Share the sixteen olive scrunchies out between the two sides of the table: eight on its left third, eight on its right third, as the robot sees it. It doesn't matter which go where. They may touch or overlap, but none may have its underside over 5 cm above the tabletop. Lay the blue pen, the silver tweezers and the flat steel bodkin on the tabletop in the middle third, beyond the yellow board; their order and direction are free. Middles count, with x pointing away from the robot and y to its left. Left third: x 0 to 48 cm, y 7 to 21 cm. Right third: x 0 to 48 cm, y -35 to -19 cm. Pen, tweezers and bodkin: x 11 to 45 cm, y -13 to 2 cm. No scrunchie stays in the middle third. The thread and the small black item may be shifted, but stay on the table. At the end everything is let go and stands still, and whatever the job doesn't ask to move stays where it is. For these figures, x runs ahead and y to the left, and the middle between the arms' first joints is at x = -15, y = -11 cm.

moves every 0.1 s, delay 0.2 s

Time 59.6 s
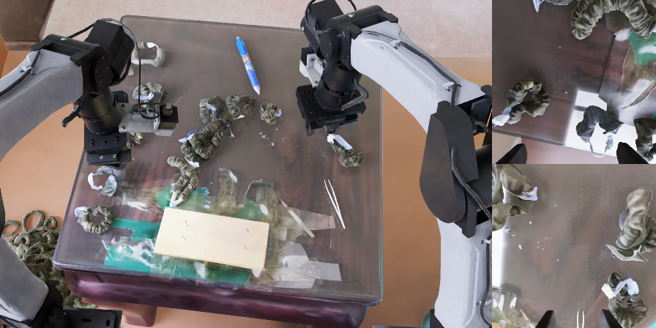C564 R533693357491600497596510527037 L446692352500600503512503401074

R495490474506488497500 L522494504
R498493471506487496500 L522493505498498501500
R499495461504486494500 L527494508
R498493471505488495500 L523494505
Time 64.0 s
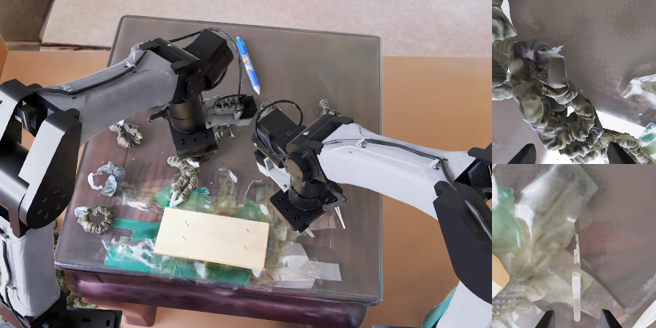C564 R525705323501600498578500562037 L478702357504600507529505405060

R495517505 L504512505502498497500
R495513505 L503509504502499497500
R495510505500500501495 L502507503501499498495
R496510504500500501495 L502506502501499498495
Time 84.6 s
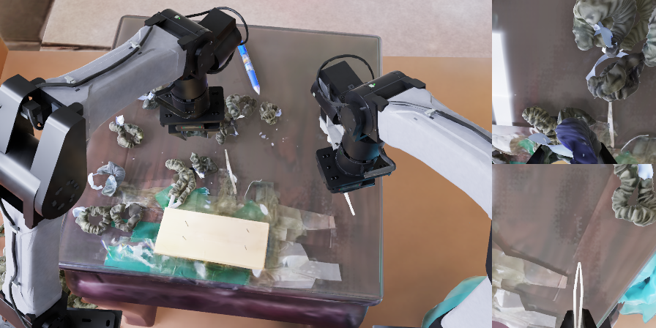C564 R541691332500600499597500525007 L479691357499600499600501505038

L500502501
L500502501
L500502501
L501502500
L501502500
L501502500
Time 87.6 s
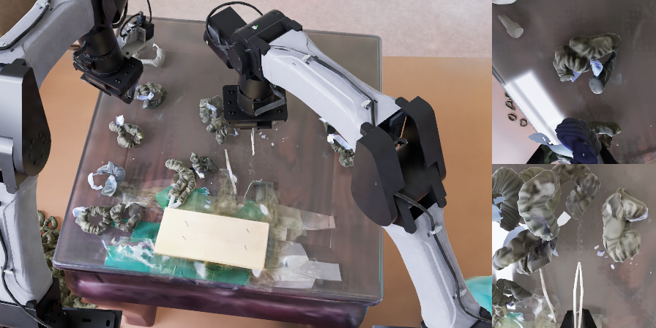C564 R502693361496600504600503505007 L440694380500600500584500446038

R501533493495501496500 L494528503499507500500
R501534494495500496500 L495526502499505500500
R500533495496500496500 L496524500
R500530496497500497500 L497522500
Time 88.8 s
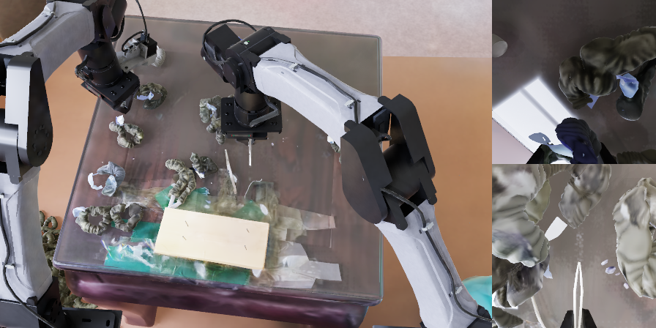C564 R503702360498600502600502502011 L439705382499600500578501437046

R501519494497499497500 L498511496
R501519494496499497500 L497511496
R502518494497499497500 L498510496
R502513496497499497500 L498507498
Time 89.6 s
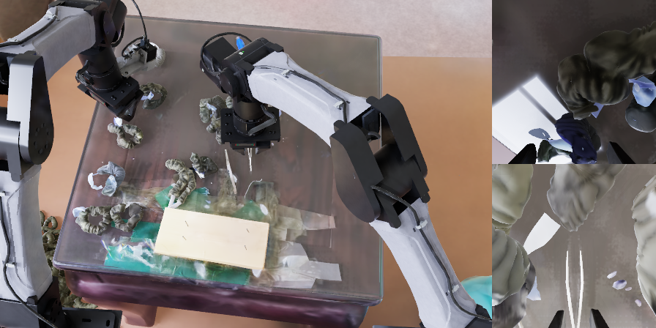C564 R503708359501600499600499503021 L438708381499600499578500438059

R499495501
R500496501
R501498500
R502500498
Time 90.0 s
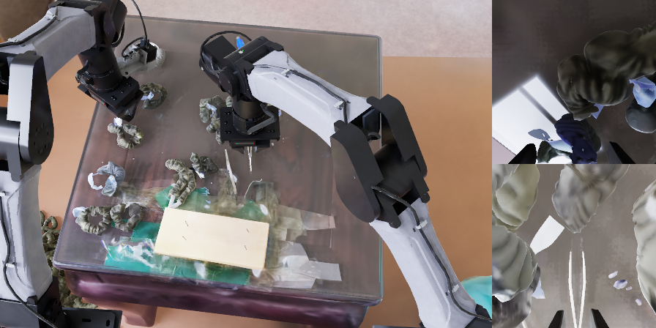C564 R502707359500600500600500503021 L438708381499600499578500438059

hold
hold
hold
hold
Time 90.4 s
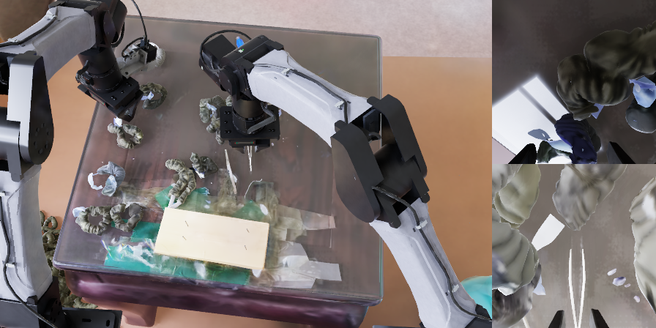C564 R503707359501600499600499503021 L438708381499600498578500438059

R500487500 L500484500
R500473500 L500469500
R502456503501501501500 L503451497500503500500
R505448503501502500500 L507436495501506500500
R519461510503506499524 L515444484501513499500
R531475518504511498524 L521454474501519499500
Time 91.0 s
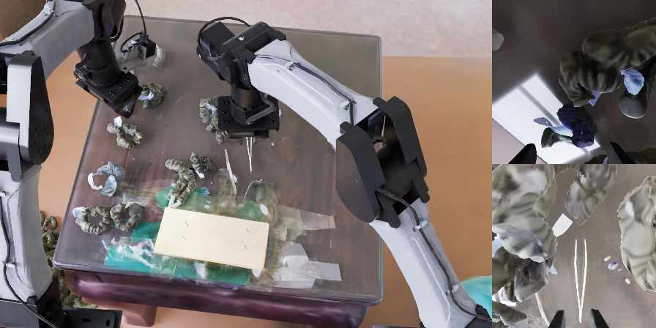C564 R501694361498600502600502503027 L438700381499600498578499437059

R531491514503510497512 L520469476501518500500
R532490518505511498500 L524482472499521500500
R528488520508511499500 L525490471499523500500
R518482518510508501500 L528491469500526500500
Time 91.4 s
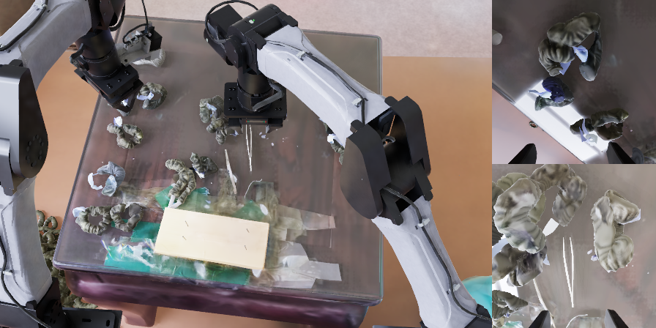C564 R507695362501600499600499497044 L443693376499600499568500427059

R510477518511506502500 L531487472503528499500
R506476517511504502500 L533485477505529498500
R505478515510504502500 L532486478506529498500
R505478515509504502500 L531488479506528498500
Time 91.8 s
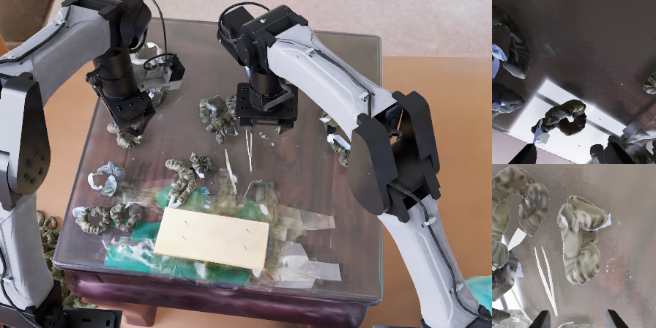C564 R510696363503600499600497493044 L450694364497600494548496413059

R505478514509504502500 L528489481505526498500
R505480512508503502500 L522488487505521497500
R505485509506503501500 L519488490505518497500
R503495505 L516489491505515498500
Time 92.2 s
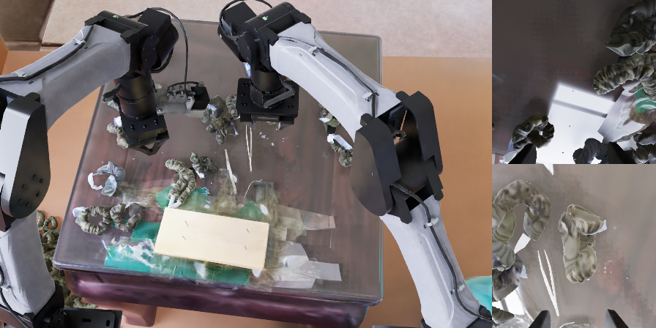C564 R511692366501600505600499491044 L458694356497600495526496403059

R501504501 L516489491504514498500
R500507499 L515489493504512498500
R500507498 L513488494504511498500
R500507498 L509488496504508498500
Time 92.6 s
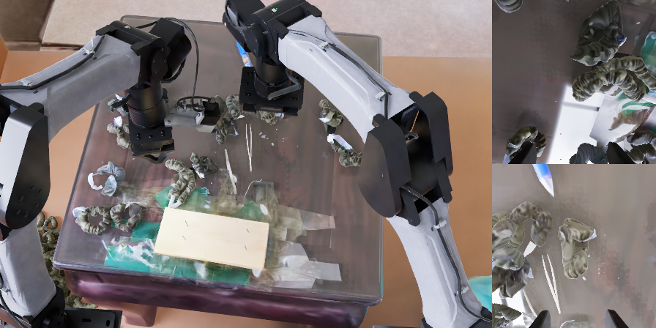C564 R512689367501600509599500489044 L461694352497600495514496401059

R500506498 L509488496504508498500
R499505499 L510488496504508498500
R499505499 L511489495504509498500
R499505499 L511489495504508498500
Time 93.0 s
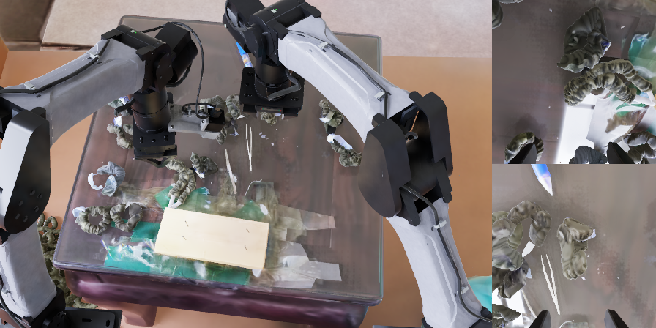C564 R512690367501600509599500489044 L463695351497600495508496400059

R499504499 L508489497504507498500
R499505499 L506488499504505498500
R499504499 L505488500504504498500
R500504499 L505488501504504498500
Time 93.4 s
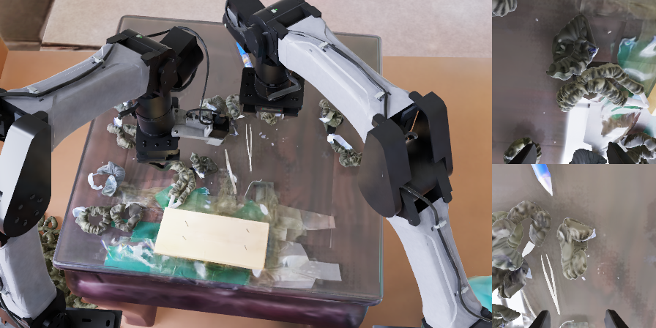C564 R512690367501600509599500489044 L464695349496600496505496400059

R499504499 L505488500504504498500
R499502499 L505488500504503498500
L504490500503503498500
L503494500
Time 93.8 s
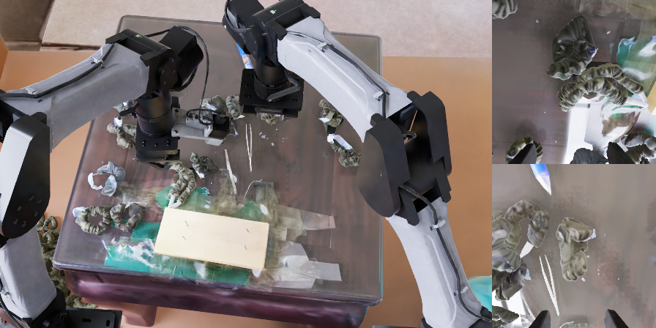C564 R512691367502600508599499489044 L465692350498600498503498400059

hold
hold
hold
R500503510500498501500 L515503500
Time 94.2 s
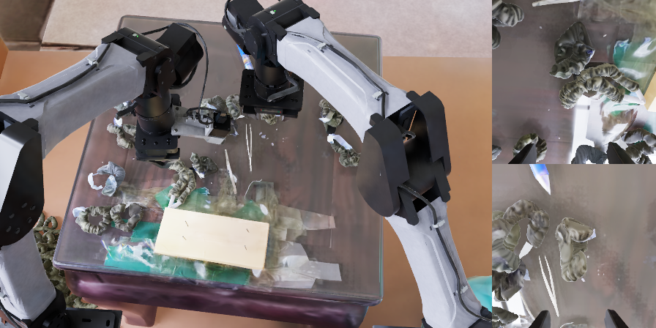C564 R512691367502600508599499489044 L465691350498600499501499400059

R499507519501496501500 L529506500
R499514523501494501500 L541512501500500500500
R503517521501494500500 L544518504
R504512515500495500500 L530519505499496501500
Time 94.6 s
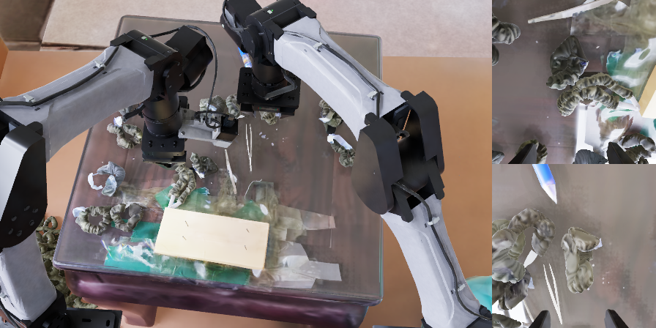C564 R511695372501600508600499491044 L474692348499600500496500400059

R501512511502496501500 L518527506499495500500
R499513509503497502500 L509533507500494500500
R500513506502497502500 L506537506500495500500
R501511505502498502500 L502539502498495501500
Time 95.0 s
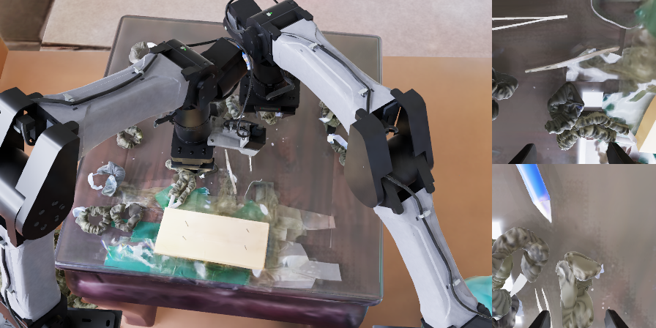C564 R512701373502600507600498494044 L480697349500600501496501400059

R500505507503498502500 L501534501498496501500
R500505507503499502500 L502529502499496501500
R500503506502499502500 L502526502499496501500
R501505505 L501526501498496501500
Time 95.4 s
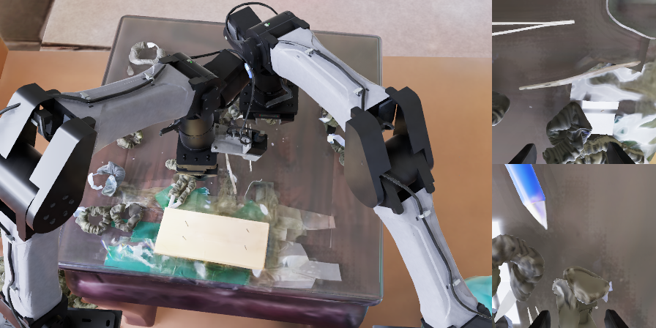C564 R511705373502600508600498494044 L481704349499600501496501400059

R502503504 L499523500498496501500
R503502503 L498519499498496502500
R503500503501498501495 L498515499498496502495
R503500503501498501495 L498514499497496502495
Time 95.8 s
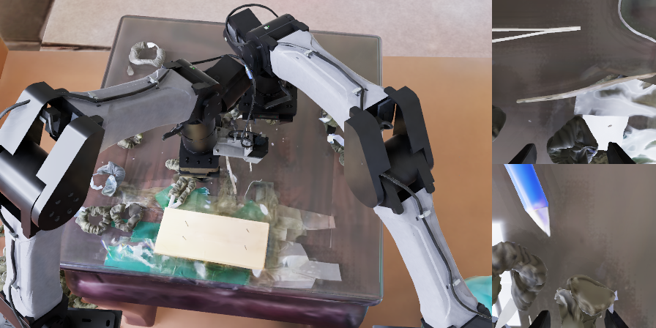C564 R511706374502600508600499494044 L481707349500600502496502400058

R503500502501499501491 L498514498497496502491
R503498503501499501491 L498514498497496502491
R502496503501499501491 L498512498498497501491
R501493503501499501491 L499507499499498501491
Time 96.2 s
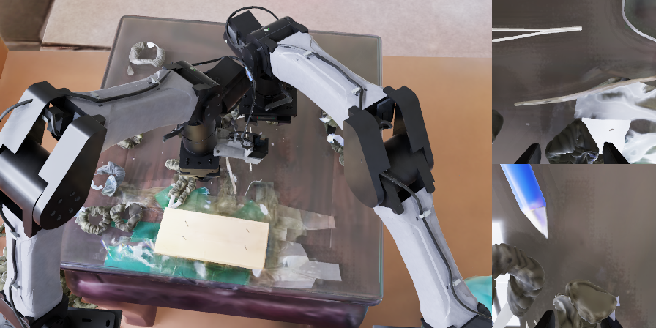C564 R512708374502600508600499494032 L481709349499600500498500400046

R499493502501499501491 L499506500499499501491
R498493501501499501491 L499506500499499501491
R498494501501500501491 L499506501500499500491
R498494501501500501491 L499506502500499500491
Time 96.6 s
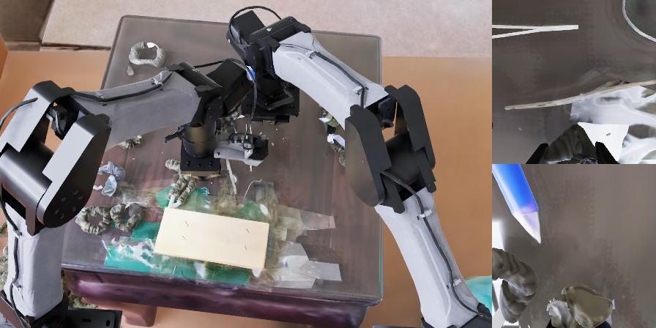C564 R512708374502600508600499495020 L481709348499600499499499400035

R498494501501500501491 L499506502500499500491
R498494501501500501492 L499506502500500501491
R498494501501500501492 L498506502500500501495
R498494501501500501493 L498506502500500501495
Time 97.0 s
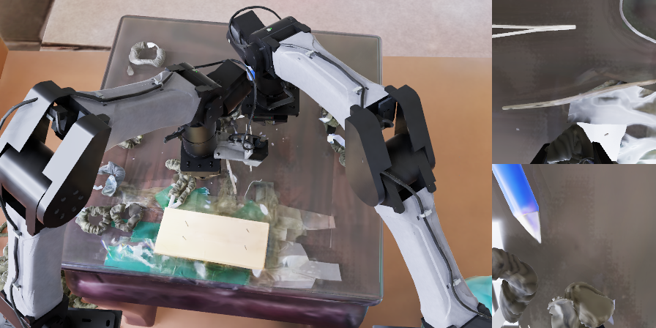C564 R512708374502600508600499495015 L481709348499600499499499400032

R498494501501500501494 L499506502500500500495
R498494501501500501495 L499506502500500500506
R498495501501500501495 L499506502
R498495501501500501506 L499506502
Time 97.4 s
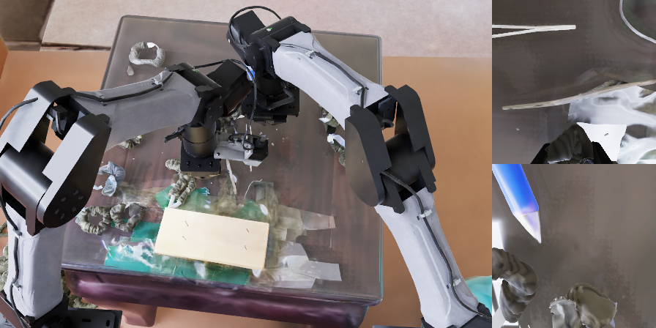C564 R512708374502600508600499495013 L481709348499600499499499400032

R499497500 L498506502
R499489500 L498495502
R500482500 L498485502
R500472498 L499471503
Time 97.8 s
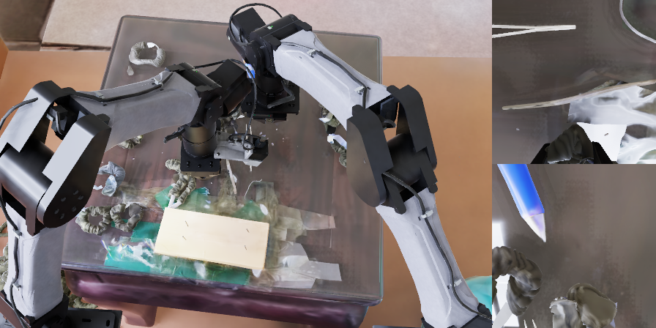C564 R512705376500599511600500495013 L481709348499600499499499400032

R502467495 L500456503
R504471491496500498500 L499451502
R506477488495500497500 L496451498
R507492485493500496500 L493458495
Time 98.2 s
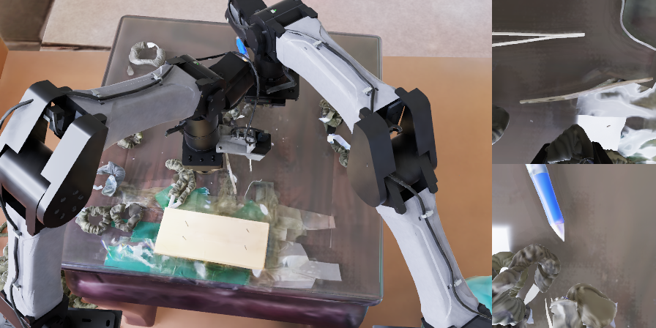C564 R510692378497599515600503495013 L483703350499600500499500400032

R507504485492500495500 L493464495
R506512487492500495500 L493470496
R504516490493500496500 L494474497
R503521491493500496500 L495476498
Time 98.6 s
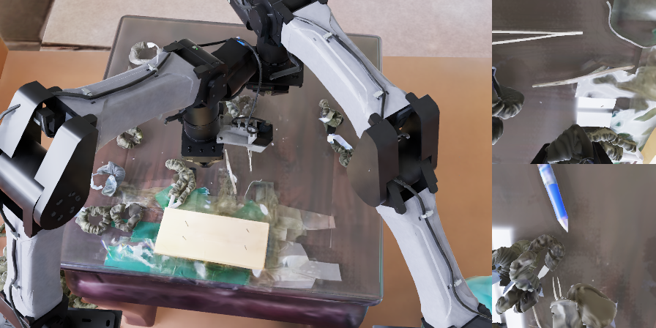C564 R511685377497599515600503496013 L482698349498600498499498400032

R502522492494500496500 L496477499
R502522493494500496500 L497477500
R501522493494500496500 L497477500
R502522494494500496500 L498480500
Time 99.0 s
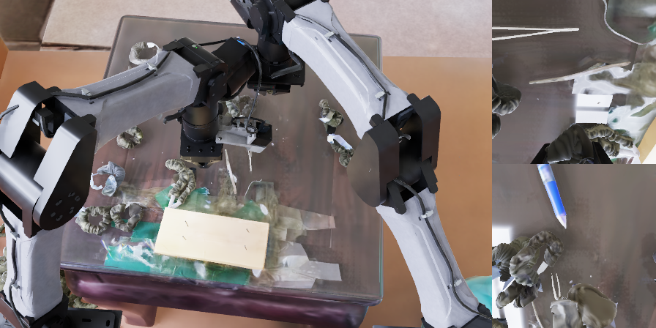C564 R511684376498599515600503495013 L482697349497600497499497400032

R502521495495501497500 L498487500
R501517497496501498500 L499496499
R501509498
R500504500 L500503500
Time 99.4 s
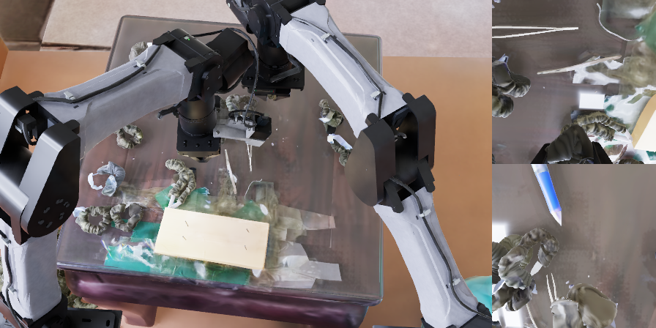C564 R512689375501599510600500495013 L482691349499600499499499400032

L500503501
L500503501
L501503501
L501502501
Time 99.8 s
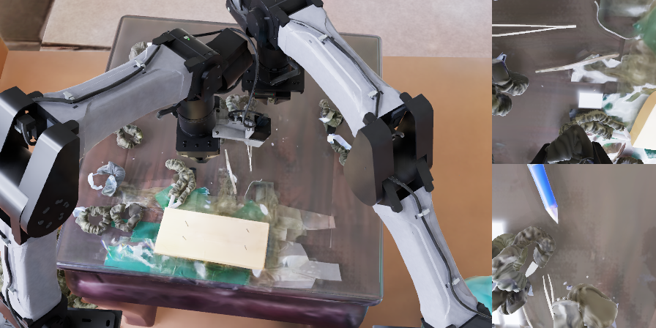C564 R512690375501600509600499495014 L481691348499600499500499400032

L501502501
R499499501 L500502501
R498499502 L501502501
R499499502 L501502501
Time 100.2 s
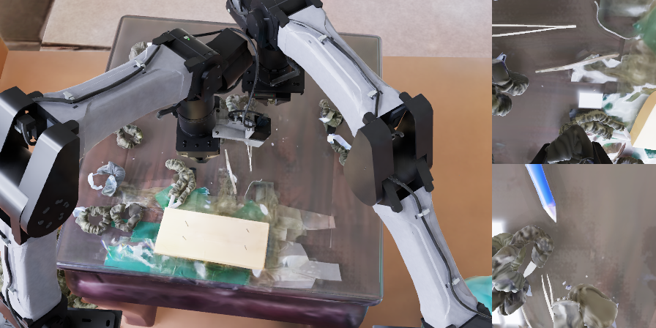C564 R513690374501600509600499495014 L481691348499600499499499400032

R499498502 L501502501
R499498502 L500502501
R499498501 L501502501
R499498501 L501502501
R499498501 L500502501
R499498501 L500502501
R512498508 L489503498
R525498515 L477504496
R536499520 L465505493
R546497524502499500500 L459499491
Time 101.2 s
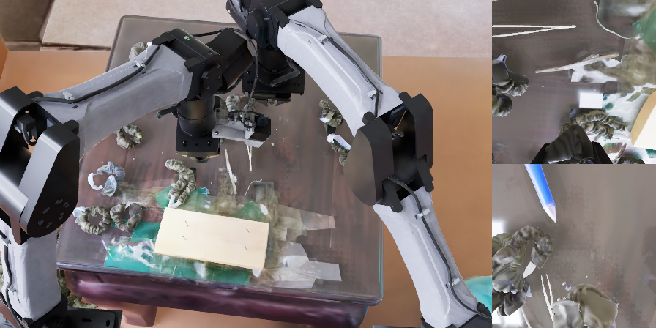C564 R513691375501600509600500494014 L480693348498600498498498400032

R546493524503498500500 L462492493503500498500
R542487523504497501500 L464491494504501497500
R538480524506496502500 L463495493504501498500
R538479523506496502500 L461498491503501498500
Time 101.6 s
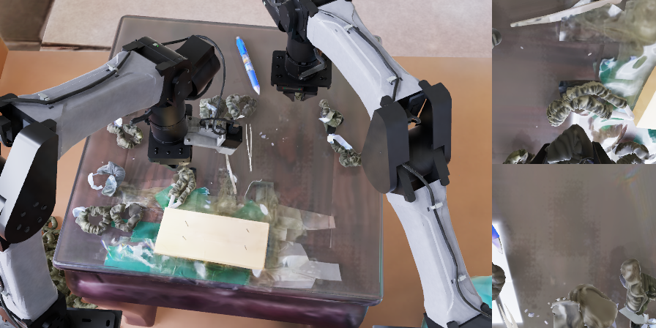C564 R529696382503600506600498491014 L467694346497600497500497400032

R539482523506496502500 L464503492503501499500
R540485524505496502500 L468508493503502499500
R537487523505496502500 L472511494503502499500
R525496520505496502500 L481516495503502498500
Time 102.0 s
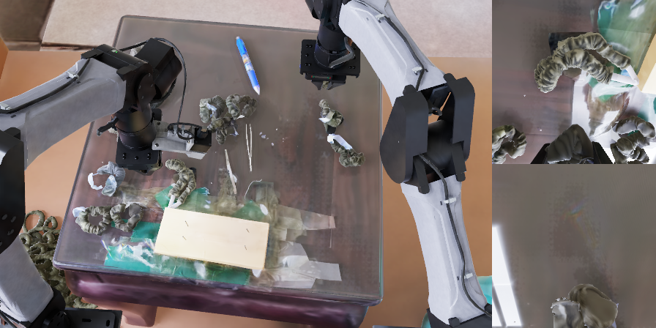C564 R542696388502600508600498491014 L455696344497600497501497400032

R514508514504495501500 L489516498503502498500
R505516509502495501500 L496515500504501498500
R503519505501496500500 L498513501504501498500
R503514506501497501500 L498512500
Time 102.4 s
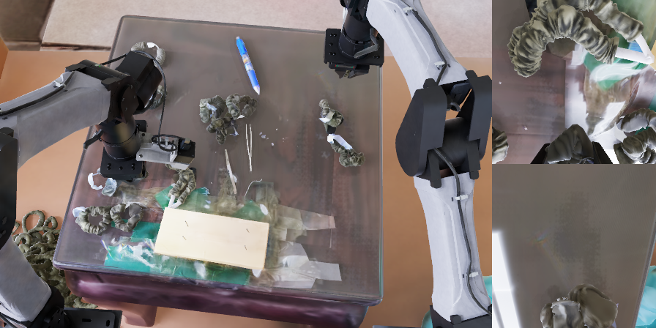C564 R549697392501599511600500492014 L450702343497600497499497400032

R503514505 L497511499
R504513505 L497511498
R505515502 L496512496
R505517501 L496512495
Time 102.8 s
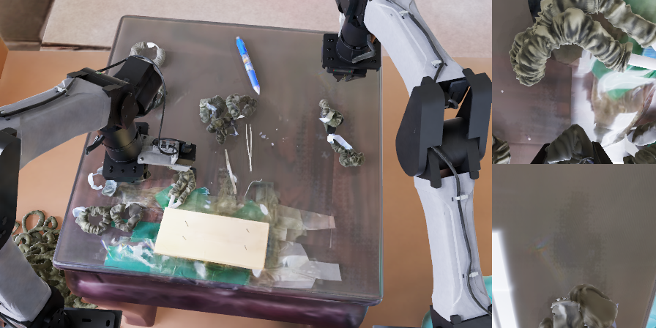C564 R548699394500599513600501493014 L451704344499600501498501400032

R505518501 L496513495
R505516501 L496512495
R505514500499498500538 L496510494498499500522
R505512499498498499538 L495508493498499500522
